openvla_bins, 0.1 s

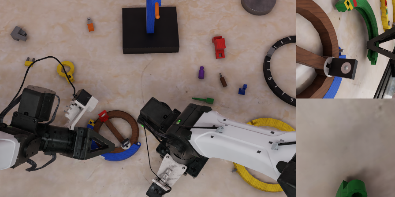R 76 147 831, 2 40 92, -81 -53 25, 17. L -98 109 806, 86 19 47, 49 -6 -87, 30. Camera 845, 0 -39 -92

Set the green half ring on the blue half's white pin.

120 120 128 128 126 126 5 128 128 128 128 128 128 82
